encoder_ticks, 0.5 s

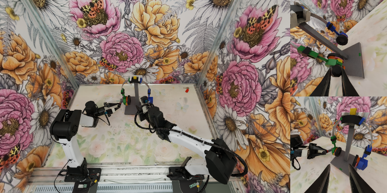R joints 45 75 45 16 14 4, 323 -36 249, 84 49 -22, 50 -86 0, 44. L joints -3 114 44 63 61 54, 408 131 133, 42 -91 -5, -62 -25 -75, 25. Camera -140 -58 887, 64 -1 -77, -1 -100 0
2564,2897,2561,2225,2208,2089,44,2011,3347,2551,2763,2745,2661,25

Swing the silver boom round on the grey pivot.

2564,2897,2561,2225,2208,2089,44,2012,3327,2635,2686,2749,2355,26
